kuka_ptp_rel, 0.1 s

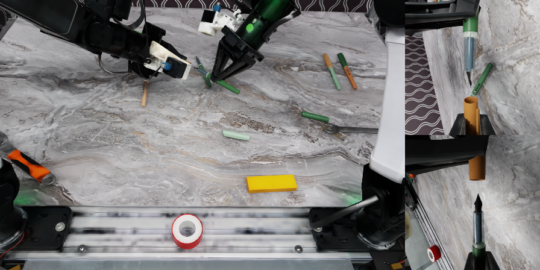R joints 24 115 87 -64 -41 -19, 292 -50 91, -29 60 -75, 56 -53 -64, 10. L joints -26 100 50 10 31 97, 351 34 84, 37 -74 -57, -49 36 -79, 14. Camera -195 -3 489, 64 -3 -77, -1 -100 3

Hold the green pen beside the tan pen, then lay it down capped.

R: GRIP(0.0)
L: PTP_REL {A1 -0.14, A2 -0.04, A3 -0.06, A4 0.04, A5 0.01, A6 -0.07}
L: GRIP(0.0)
